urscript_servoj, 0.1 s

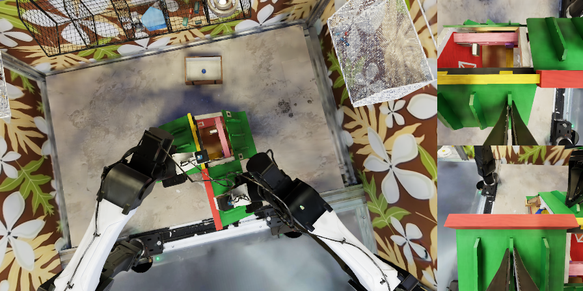R joints 32 64 60 -58 -38 -50, 154 -78 227, -3 72 -69, 100 4 0, 5. L joints -39 100 101 -73 18 45, 269 22 227, 3 -42 -91, -100 -6 -1, 5. Camera 248 -70 867, 8 -2 -100, -21 -98 0
servoj([0.5579, 1.1086, 1.0508, -1.0100, -0.6700, -0.8738]) # right
rq_move(242) # right
servoj([-0.6753, 1.7525, 1.7646, -1.2723, 0.3206, 0.7888]) # left
rq_move(242) # left

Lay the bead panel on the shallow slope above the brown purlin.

servoj([0.5439, 1.1223, 1.0462, -0.9942, -0.6825, -0.8969]) # right
rq_move(255) # right
rq_move(255) # left
